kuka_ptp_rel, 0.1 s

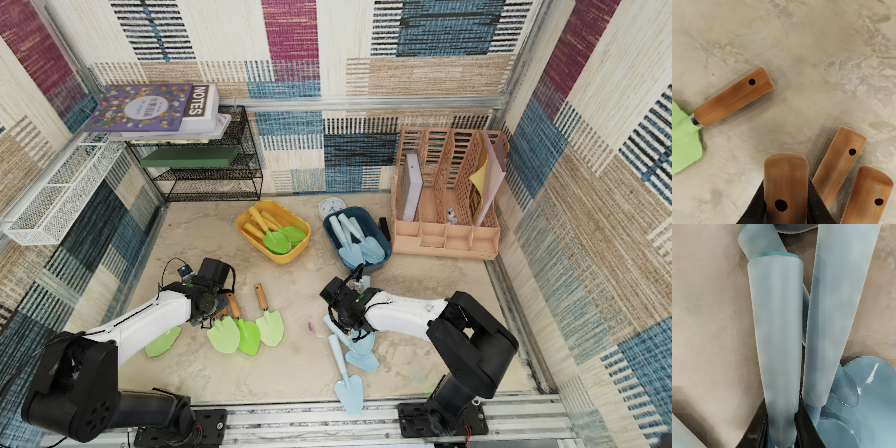R joints 47 92 47 -29 21 45, 257 -121 25, 43 -6 -90, -4 -100 5, 17. L joints -16 80 41 -34 -25 -49, 281 296 54, 38 33 -87, 61 -79 -3, 21. Camera -120 -60 882, 64 -1 -77, -3 -100 -1

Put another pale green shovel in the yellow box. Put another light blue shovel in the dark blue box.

R: PTP_REL {A1 0.05, A2 -2.82, A3 3.09, A4 -4.14, A5 -0.67, A6 -2.06}
R: GRIP(0.0)
L: PTP_REL {A1 -0.38, A2 1.81, A3 4.87, A4 -1.22, A5 -0.88, A6 -1.73}
L: GRIP(0.0)
